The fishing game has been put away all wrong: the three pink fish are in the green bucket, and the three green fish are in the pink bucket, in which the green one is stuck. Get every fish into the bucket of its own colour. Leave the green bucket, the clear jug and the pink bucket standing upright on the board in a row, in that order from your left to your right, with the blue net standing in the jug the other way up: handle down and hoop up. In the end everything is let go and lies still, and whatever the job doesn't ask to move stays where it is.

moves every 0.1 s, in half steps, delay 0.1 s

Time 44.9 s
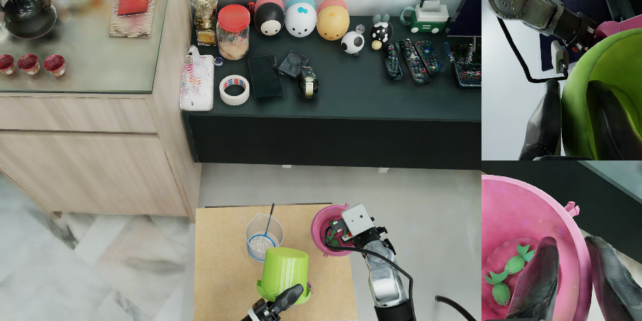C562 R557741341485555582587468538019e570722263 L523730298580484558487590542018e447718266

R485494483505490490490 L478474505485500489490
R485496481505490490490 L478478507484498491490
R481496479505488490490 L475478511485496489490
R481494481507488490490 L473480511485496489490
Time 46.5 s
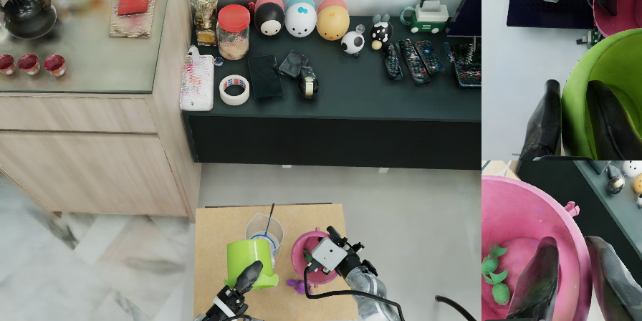C562 R540738328465550580561447559019e576722254 L504724307568497573500600504018e434706259

R489504483504492496490 L486486507492496492490e491494485
R487504481504492496490 L485484511490496491490
R483504477504488494490 L481484515488496491490
R481502477506488494490 L481486515486496491490
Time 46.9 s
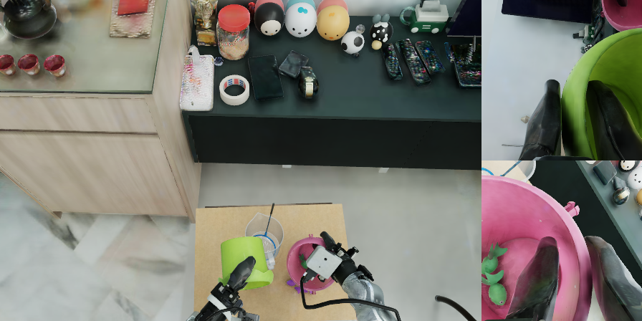C562 R536738324460549578555445563019e577721253 L500724309565500576504600497018e432705257

R483504477506488494490 L481486515488496491490
R487502481504490496490 L485488511492496494490
R487502483504492496490 L485488513492496494490
R485504479504490496490 L483490515490494493490
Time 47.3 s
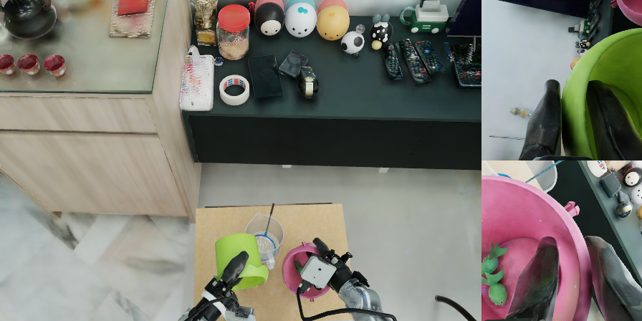C562 R532739320455548575547441566019e578721251 L497723311563503578509599489018e431702256

R483506475504488496490 L481492519488492493490
R483504477506488496490 L483490519488492491490
R481502477506488496490 L481490519488494491490
R487502481504490496490 L485488517492496494490
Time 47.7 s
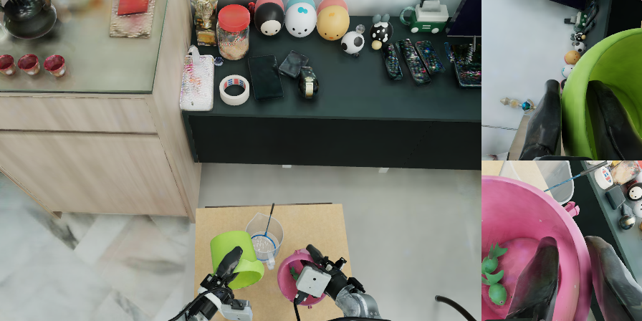C562 R528739316450547573541438567019e578721249 L494723313559507580513598482018e430701256

R487504481504490496490 L487490517492494494490
R485506477504490498490 L487490519492494494490
R481506475504488498490 L485490521490492493490
R481504475506488496490 L485490521490492493490
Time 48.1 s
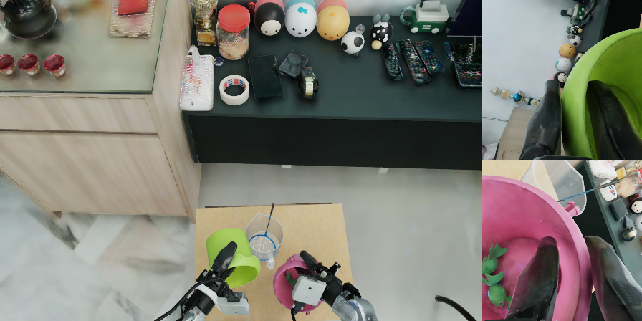C562 R525740313445546570534436569019e579720248 L492724316556511582517596476018e430700256

R481504475506488496490 L485490521490492491490
R485506477504490496490 L485488521494494494490
R485504479504490498490 L487488521494494494490
R485504477506490498490 L487488521492494494490
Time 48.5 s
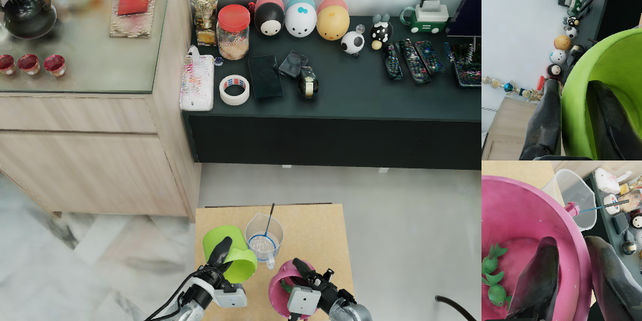C562 R521740308440545566526433569019e580720247 L489725319552515584522593470018e430700256

R483506473506490496490 L485488521492492492490
R481506473506488496490 L485488521492492492490
R479504473506488496490 L485488523492492492490
R483506477504490498490 L489486521492494494490
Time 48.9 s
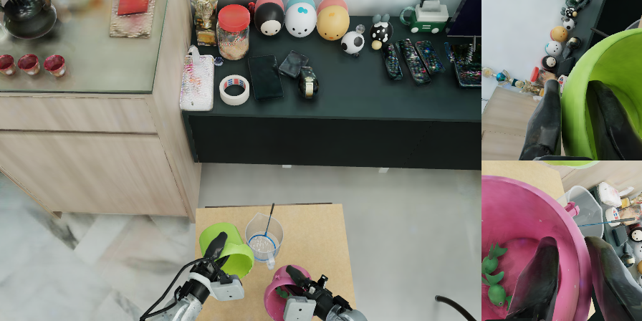C562 R517740304436544563520430568019e580719247 L487726322549519585527590465018e430699257

R483506477504490498490 L489486521492492492490
R481506477506488498490 L487488521492490492490
R479506475508488498490 L483490525492490492490
R477506475508488498490 L481488525492490492490
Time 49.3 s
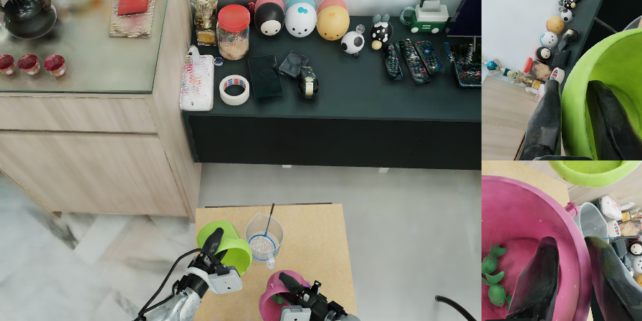C562 R514741301432542559513427567019e580719247 L485726324545523586533586460018e431699257

R475506475508486498490 L483486525493490490490
R483504483504492498490 L489484517496494492490
R481502487508492500490 L487486521496492492490
R477502487510490501490 L483486523494490492490
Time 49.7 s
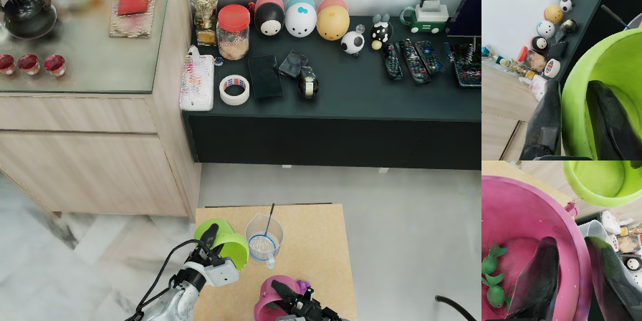C562 R509741297427540556506423564019e579720247 L483727327542527587539581456018e431699258

R471502484512488501490 L480486527493488490490
R471504484512488499490 L478486527491488489490
R479504487510490499490 L483486525495490490490
R476504493512490501490 L481486525495488490490e504508502
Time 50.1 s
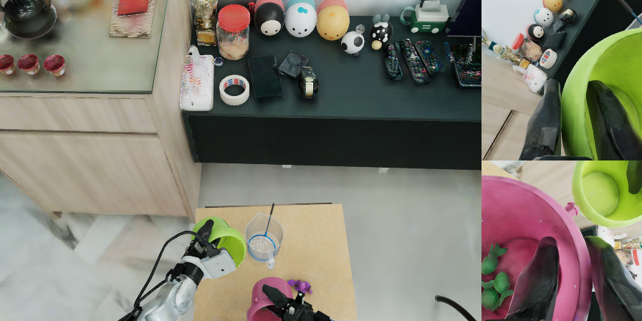C562 R504741295423537552500419558019e577722248 L480729330537532587546575453018e432700259

R472504494514490501490 L480486527495486488490
R468506496518490501490 L474486529493484488490
R468506496518490501490 L472486528491484487490
R480506497510494501490 L481484521496490492490
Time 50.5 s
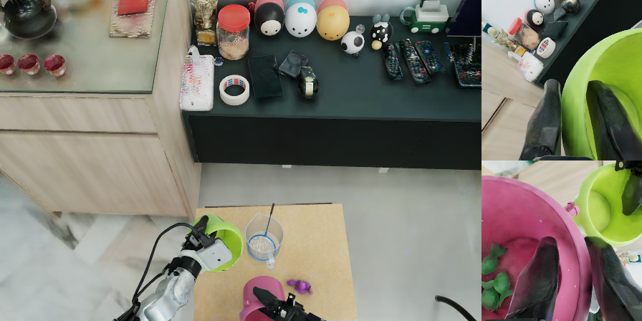C562 R499742294420532550496413549019e575724250 L477730334532537587555568451018e433702260

R480504501510494501490 L483482521496490492490
R476504505514494503490 L481484523497488490490
R468504506520494503490 L476486527493486488490
R468506506520494501490 L474486529493484486490
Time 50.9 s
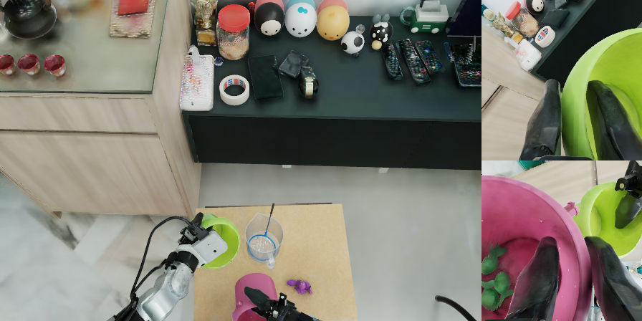C562 R495742295417528549495409542019e573726252 L474731336528540587560563451018e433702261

R480504503512496501490 L483482523499490490490
R480504505512496503490 L483482521499490490490
R476504507514496503490 L481482523497488490490
R469504510518496503490 L477484525495484488490
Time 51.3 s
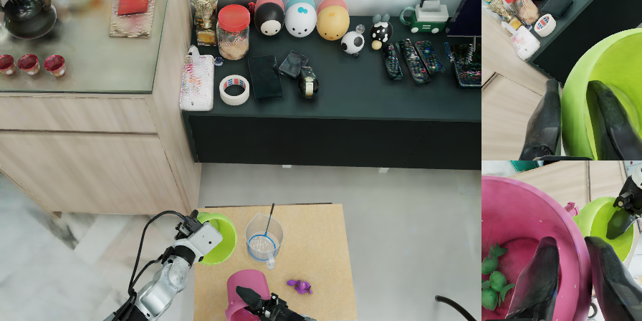C562 R490743297415522548493405531019e569728255 L471733339524545586568556452018e434703263

R469506510520496503490 L475484525495484486490
R480504507514498503490 L481482521499488490490
R480506507514498503490 L481480521499488490490
R475504509516496503490 L481482523497486488490
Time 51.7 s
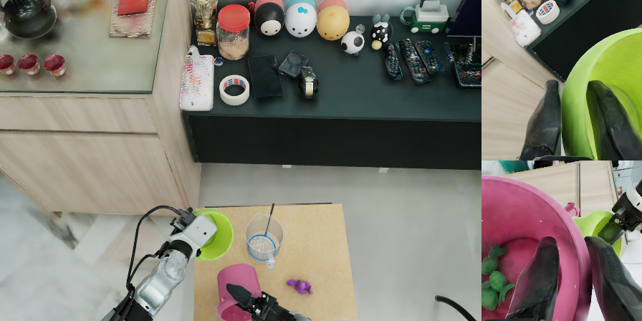C562 R486744298414517548492403521019e565729258 L468734341520549585574550455018e436703264

R469504510518496503490 L477484525497484486490
R469506508520496503490 L475484525497484486490
R478504507514498505490 L479480519499488490490
R478504507514498505490 L481480519499488488490
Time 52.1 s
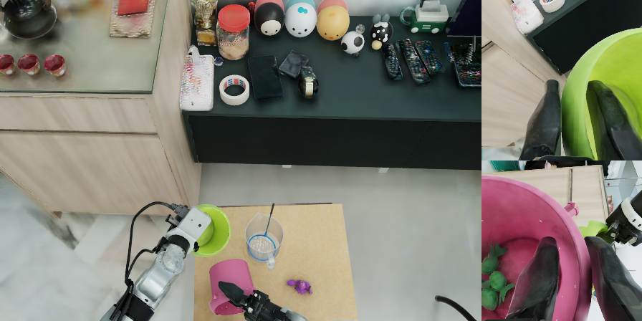C562 R482745300412512547493401511019e561730260 L465736343516552584580543458018e437703265

R473504509516498505490 L481482521499486488490
R469504510518498505490 L479484523497484486490
R469508510518498503490 L477484523497482486490
R478506507514498503490 L479482519501486488490
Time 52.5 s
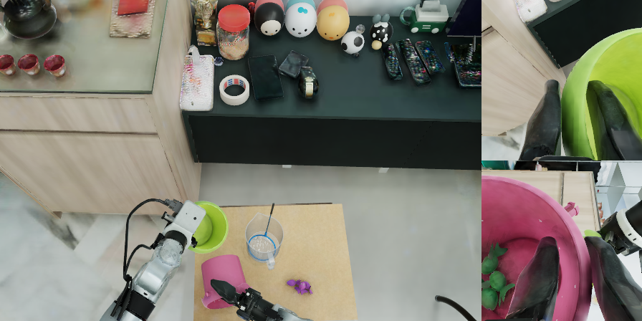C562 R476746302411505546494400499019e556731262 L462737345512556582586535463018e438704267

R477506509514498503490 L479480519501486490490
R473504511516498505490 L479480521501484488490
R467504510518498505490 L477484521499482486490
R469508510520498505490 L475484521499482486490
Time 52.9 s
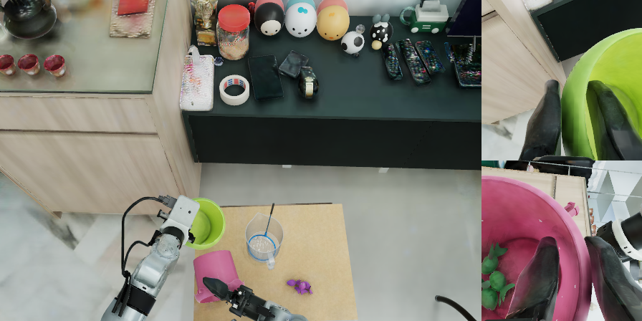C562 R472747304410500544495401490019e551731264 L460739346509559580590530468018e440704268

R477508509516500505490 L479480519501486490490
R490514497522502501490 L487478515502492492490
R499516484532504500490 L493476512504496496490
R499510484526504501490 L497474510506498496490
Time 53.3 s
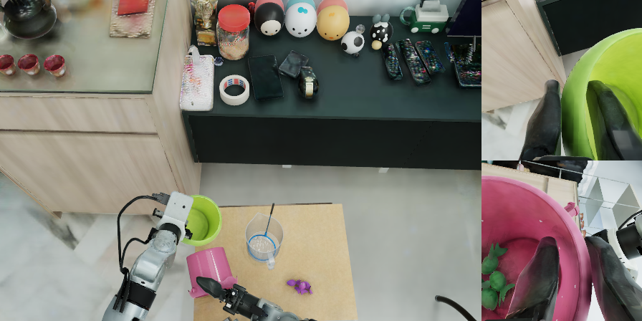C562 R470749304410493543495404474019e546732264 L458739347506561579593526473018e441704270

R499514480528504502490 L499474510508500496490
R499518478532504502490 L499474510508500496490
R497516482524504501490 L497474510508500496490
R501514484524504495490 L497474510508500496490
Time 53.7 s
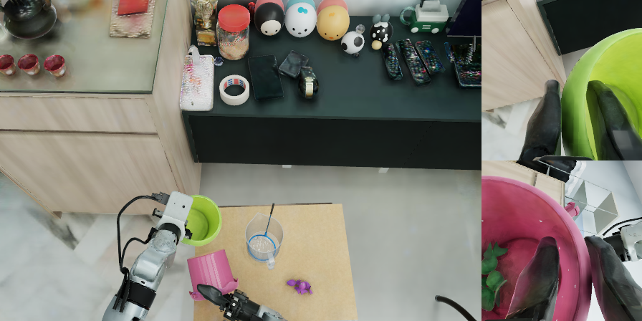C562 R470752302411487543494409459019e544733262 L458739347506561579593526473018e441704270

R503514482528506494490 L497474510508500496490
R503514478531506492490 L497474510508498496490
R505512480531506490490 L497474510508498498490
R507506482525506489490 L497474510508498496490
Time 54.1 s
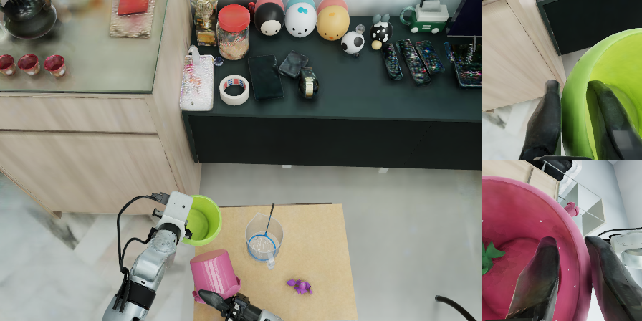C562 R472754300411485543486419443019e543734261 L458739347506561579593526473018e441704270

R507502482521504491490 L499474510506500496490
R509498484518504493490 L499474510506500496490
R509496484516502495490 L499476510506500496490
R511494485514502497490 L497476510506500496490
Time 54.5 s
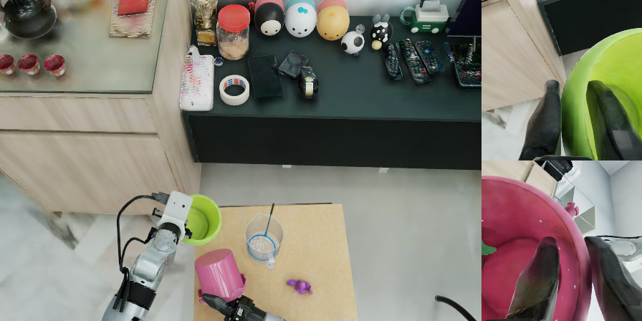C562 R475754299411486543480428434019e545735260 L458739347506561579593526473018e441704270

R509494486510502499490 L497476510508500496490
R505494488506502500490 L499474510508500498490
R505496488504502502490 L497474510508498498490
R505496488504502504490 L499474510508500498490
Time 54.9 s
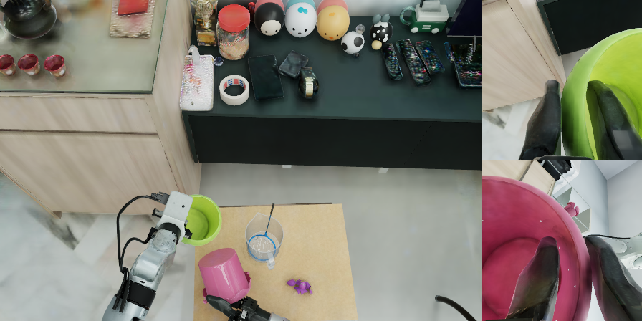C562 R477754298411485544478431431019e547735260 L458739347506561579593526473018e441704270

R507496490506500504490 L499474510508500498490
R505494490506500504490 L499474510506500496490
R504498492 L499476510506500496490
R502498492 L499476510506500496490
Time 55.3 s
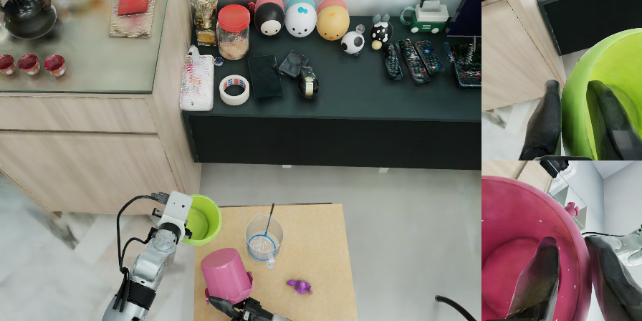C562 R478753298411483543478433429019e548735259 L458739347506561579593526473018e441704270

R502496492502500504490 L497476510508500498490
R502494492502500506490 L499474510508500498490
R504496492502502506490 L499474510508500498490
R504496494502502506490 L500476508506500496490
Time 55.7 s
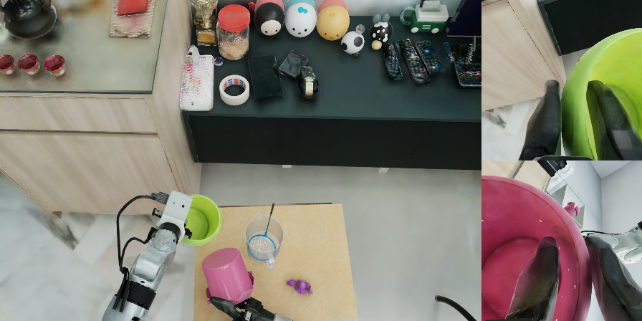C562 R479752297411481542480434428019e548735259 L458739347506561579593526473018e441704270

R504498496 L500476508506500496490
R504498496 L500476508508500496490
R504498496 L499474510508500498490
R504496494500502506490 L499474510508500496490
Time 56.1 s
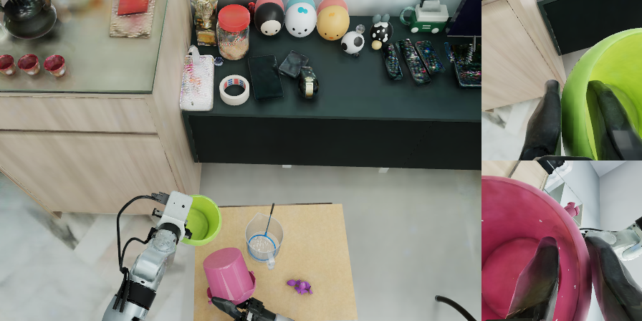C562 R480752298411481542480435427019e548735259 L458740347506561579593526473018e441704270

R502496494500502506490 L497472510508500498490
R502496494502502508490 L497474510508500498490
R504496496500502506490 L497474510508500498490
R504498498500504506490 L497474510508500496490
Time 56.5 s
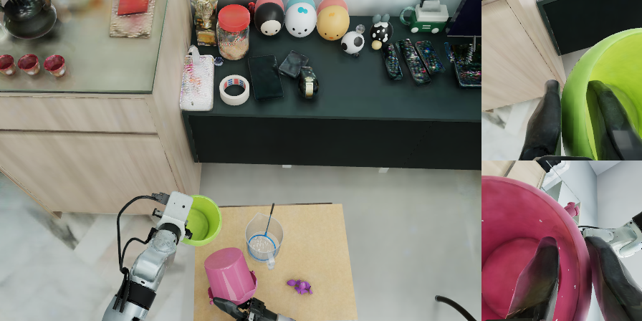C562 R480752297412478541481436426019e549735259 L458739347506561579593526473018e441704270

R504496496500502506490 L497474510508500496490
R502498496500504506490 L497474510508500496490
R500500496 L495474510506498498490
L495474510506498498490
